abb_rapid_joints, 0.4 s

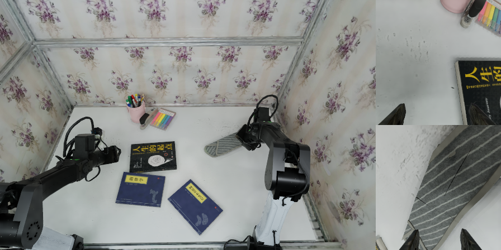R joints -8 113 79 -31 -17 36, 462 -317 63, 45 24 -86, -53 -70 -48, 44. L joints -3 87 43 -1 8 -13, 390 254 82, 69 -19 -70, -1 -97 26, 74. Camera -137 -62 876, 65 -2 -76, -2 -100 1
T_ROB_R: MoveAbsJ [-8.2,113.2,79.3,-31.4,-17.0,35.9], vmax, fine, tool0;
T_ROB_R: g_MoveTo 43.8;
T_ROB_L: MoveAbsJ [-3.4,86.9,42.6,-0.8,8.0,-13.0], vmax, fine, tool0;
T_ROB_L: g_MoveTo 73.7;

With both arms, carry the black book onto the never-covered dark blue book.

T_ROB_R: MoveAbsJ [-2.1,108.7,78.3,-31.9,-21.6,33.2], vmax, fine, tool0;
T_ROB_R: g_MoveTo 48.8;
T_ROB_L: MoveAbsJ [-2.5,89.8,48.3,-10.1,13.9,-15.4], vmax, fine, tool0;
T_ROB_L: g_MoveTo 72.5;
